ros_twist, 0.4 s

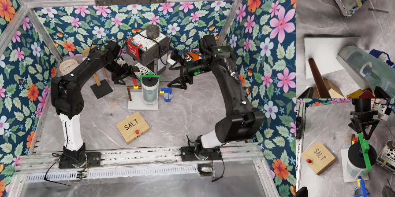R 265 -154 316, 16 80 -58, 98 -20 0, 90. L 379 45 162, 2 -52 -85, 8 -85 52, 73. Camera -188 -35 875, 53 -2 -85, -5 -100 -1

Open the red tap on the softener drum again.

right_twist: {linear: {x: 0.000, y: 0.000, z: 0.001}, angular: {x: 0.00, y: 0.00, z: 0.00}}
right_gripper: {position: 0.090}
left_twist: {linear: {x: -0.013, y: 0.038, z: 0.003}, angular: {x: -0.03, y: -0.07, z: 0.00}}
left_gripper: {position: 0.075}
